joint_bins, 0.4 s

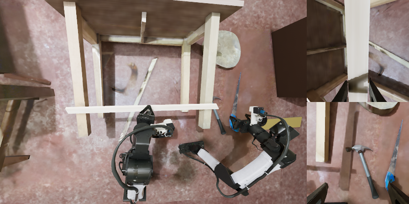R joints -41 91 110 -88 -17 -36, 273 -395 306, 46 -1 -89, -3 -100 0, 92. L joints -12 103 140 -86 10 85, 386 111 394, 60 -30 -74, -76 7 -64, 30. Camera 463 147 944, -8 -11 -99, -11 -99 12

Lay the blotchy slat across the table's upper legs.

128 128 128 128 128 128 255 128 129 130 127 128 128 0
